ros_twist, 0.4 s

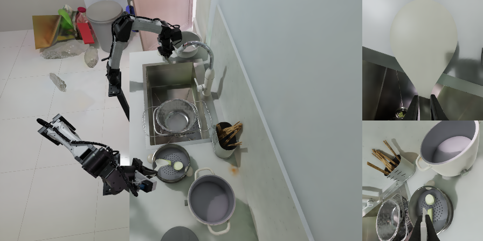R 247 -407 481, 83 4 -56, -34 -76 -56, 4. L 371 443 295, -3 16 -99, 94 34 3, 17. Camera 324 -612 1245, 7 49 -87, 99 -14 0

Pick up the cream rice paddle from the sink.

right_twist: {linear: {x: 0.000, y: 0.000, z: 0.000}, angular: {x: 0.00, y: 0.00, z: 0.00}}
right_gripper: {position: 0.000}
left_twist: {linear: {x: 0.003, y: 0.000, z: -0.030}, angular: {x: 0.00, y: 0.01, z: 0.00}}
left_gripper: {position: 0.000}
